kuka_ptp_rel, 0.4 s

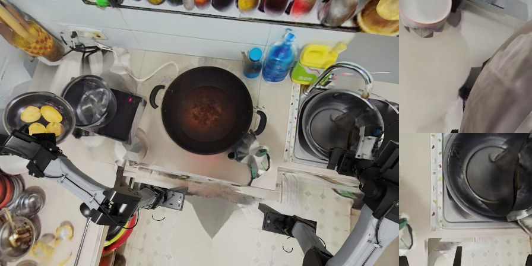R joints -14 77 99 -83 -6 -12, 279 -329 313, 50 -1 -87, 0 -100 1, 92. L joints 70 87 89 -48 -7 -32, 120 679 280, 11 69 -71, 95 14 29, 8. Camera 131 29 1042, 17 13 -98, 20 -97 -10

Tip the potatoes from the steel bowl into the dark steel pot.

L: PTP_REL {A1 -7.97, A2 3.02, A3 -3.29, A4 10.16, A5 -12.26, A6 3.74}
L: GRIP(0.0)
